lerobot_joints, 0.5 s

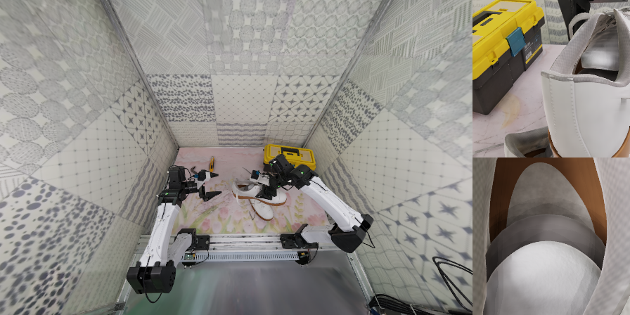R joints 39 78 87 -71 -25 -33, 196 -61 281, 6 60 -80, 98 -20 -8, 74. L joints 0 53 54 -39 73 44, 207 148 325, 24 -96 -18, -97 -22 -9, 90. Camera -101 65 913, 63 -2 -78, -1 -100 1
{"right_j1.pos": 38.5, "right_j2.pos": 77.8, "right_j3.pos": 86.6, "right_j4.pos": -71.1, "right_j5.pos": -25.3, "right_j6.pos": -33.0, "right_grip.pos": 82, "left_j1.pos": 0.5, "left_j2.pos": 53.4, "left_j3.pos": 54.1, "left_j4.pos": -39.3, "left_j5.pos": 72.6, "left_j6.pos": 43.8, "left_grip.pos": 99}

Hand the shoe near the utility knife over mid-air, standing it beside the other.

{"right_j1.pos": 27.0, "right_j2.pos": 65.0, "right_j3.pos": 72.3, "right_j4.pos": -63.3, "right_j5.pos": -21.3, "right_j6.pos": -27.2, "right_grip.pos": 39, "left_j1.pos": 4.9, "left_j2.pos": 51.6, "left_j3.pos": 57.3, "left_j4.pos": -53.2, "left_j5.pos": 63.9, "left_j6.pos": 44.7, "left_grip.pos": 100}
